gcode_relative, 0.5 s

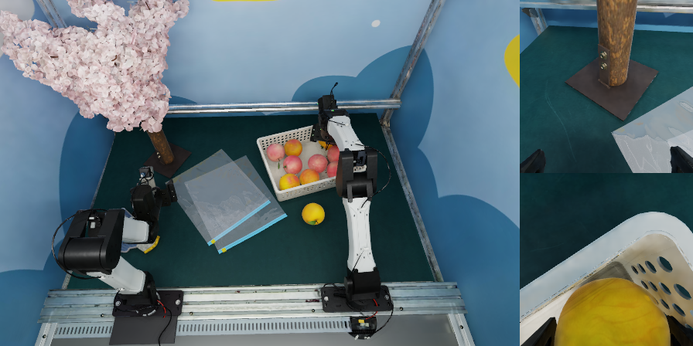R 585 -304 46, 40 -19 -90, -31 -95 6, 81. L 374 326 76, 92 12 -38, 13 -99 -1, 91. Camera -194 -35 966, 56 0 -83, -2 -100 -2

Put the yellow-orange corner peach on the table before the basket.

T1 G91 G1 X0.3 Y-0.6 Z-0.6 A0.1 B0.3 C0.1 S65.4
